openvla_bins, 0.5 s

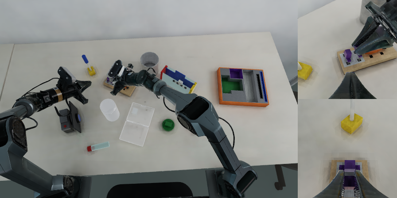R -167 -95 916, -71 -8 70, 44 -82 35, 13. L -259 -65 842, 62 -35 70, 69 67 -28, 0. Camera 860, -1 -39 -92

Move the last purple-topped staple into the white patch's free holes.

126 133 134 128 128 128 0 128 128 128 128 128 128 0
